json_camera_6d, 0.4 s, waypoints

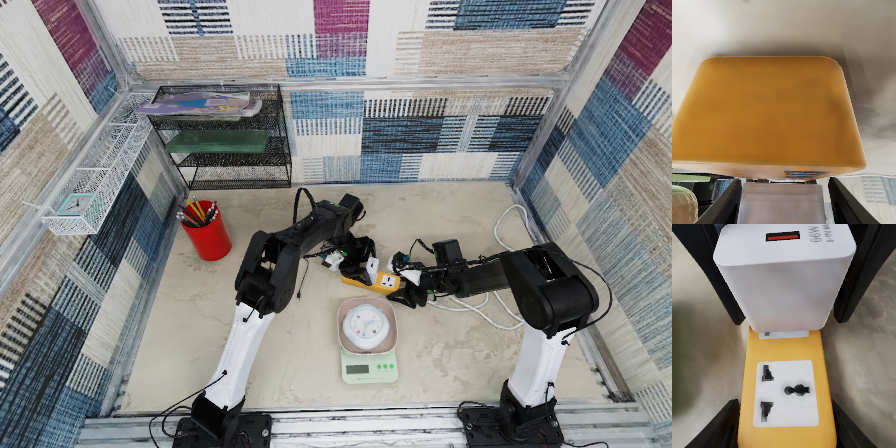R 160 173 971, -75 22 62, 33 -70 64, 62. L 94 131 967, 57 67 48, 31 -72 62, 62. Camera 875, -1 -64 -77
{"right": {"position": [0.160, 0.173, 0.971], "rotation": [-0.570, -0.684, -0.455, 0.327, -0.697, 0.638], "gripper": 0.062}, "left": {"position": [0.094, 0.131, 0.967], "rotation": [-0.762, 0.201, 0.615, 0.314, -0.717, 0.623], "gripper": 0.062}}

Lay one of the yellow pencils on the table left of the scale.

{"right": {"position": [0.161, 0.171, 0.968], "rotation": [-0.571, -0.673, -0.470, 0.320, -0.709, 0.628], "gripper": 0.076}, "left": {"position": [0.092, 0.124, 0.955], "rotation": [-0.773, 0.194, 0.603, 0.311, -0.713, 0.629], "gripper": 0.072}}
